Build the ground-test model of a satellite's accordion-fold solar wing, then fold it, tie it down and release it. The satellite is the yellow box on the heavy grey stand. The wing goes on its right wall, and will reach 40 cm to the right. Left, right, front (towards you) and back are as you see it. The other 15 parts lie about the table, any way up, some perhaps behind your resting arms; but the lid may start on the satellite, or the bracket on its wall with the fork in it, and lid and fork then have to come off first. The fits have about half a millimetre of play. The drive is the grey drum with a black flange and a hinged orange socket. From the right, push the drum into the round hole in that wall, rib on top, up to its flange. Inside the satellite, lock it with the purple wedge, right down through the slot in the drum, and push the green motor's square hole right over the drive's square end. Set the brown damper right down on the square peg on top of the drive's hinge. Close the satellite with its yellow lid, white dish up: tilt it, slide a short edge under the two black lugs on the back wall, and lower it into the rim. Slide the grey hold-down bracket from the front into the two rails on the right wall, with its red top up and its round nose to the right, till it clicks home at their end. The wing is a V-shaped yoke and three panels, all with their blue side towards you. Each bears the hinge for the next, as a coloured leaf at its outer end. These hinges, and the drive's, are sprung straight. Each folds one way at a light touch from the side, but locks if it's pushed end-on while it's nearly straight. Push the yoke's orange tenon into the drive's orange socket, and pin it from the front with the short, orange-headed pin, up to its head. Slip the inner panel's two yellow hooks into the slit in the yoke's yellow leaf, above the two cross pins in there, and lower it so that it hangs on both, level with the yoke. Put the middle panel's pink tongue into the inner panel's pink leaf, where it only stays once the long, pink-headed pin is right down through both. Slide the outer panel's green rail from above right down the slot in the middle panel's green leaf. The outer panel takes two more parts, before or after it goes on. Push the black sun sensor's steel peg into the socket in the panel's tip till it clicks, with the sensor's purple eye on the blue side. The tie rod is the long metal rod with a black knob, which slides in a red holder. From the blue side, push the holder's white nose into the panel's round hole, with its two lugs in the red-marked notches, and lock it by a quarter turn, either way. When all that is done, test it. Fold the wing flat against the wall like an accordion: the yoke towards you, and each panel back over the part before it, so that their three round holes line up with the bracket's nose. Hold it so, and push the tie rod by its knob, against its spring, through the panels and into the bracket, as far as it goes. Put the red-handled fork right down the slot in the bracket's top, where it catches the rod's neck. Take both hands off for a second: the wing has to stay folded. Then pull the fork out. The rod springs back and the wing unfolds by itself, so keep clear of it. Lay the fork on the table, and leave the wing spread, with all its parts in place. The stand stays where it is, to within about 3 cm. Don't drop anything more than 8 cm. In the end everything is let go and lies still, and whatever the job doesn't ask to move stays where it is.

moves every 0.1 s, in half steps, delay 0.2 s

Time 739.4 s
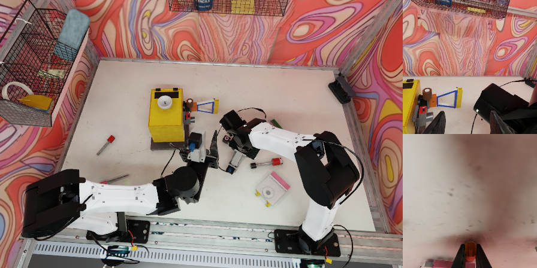C562 R544712349521593530417501556011 L506651335527497596596489473046

L462570516494484539500
L456574515494482542500
L443588514492480550500
L439592515490478554500
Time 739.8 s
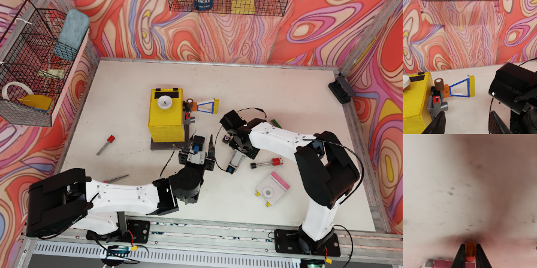C562 R544712349521593530417501556011 L502661337522503597597504478046

L434586511492478553500
L431580511492478553500
L433572507494480549500
L435562506493482545500
